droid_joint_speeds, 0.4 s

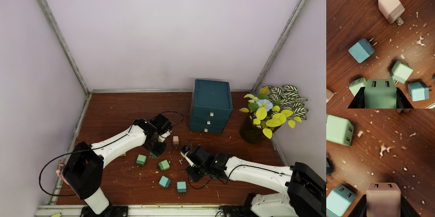R joints 52 77 39 -30 5 13, 184 -85 56, 30 25 -92, 62 -78 -1, 40. L joints -43 95 72 -54 -1 -3, 260 83 107, 16 -13 -98, -61 -79 0, 40. Camera -122 48 893, 63 1 -78, 1 -100 0

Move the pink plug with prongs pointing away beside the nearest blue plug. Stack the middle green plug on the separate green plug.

[0.00, 0.00, 0.00, 0.00, 0.00, 0.00, 0.74, 0.01, 0.01, 0.00, -0.01, 0.01, 0.01, 0.74]
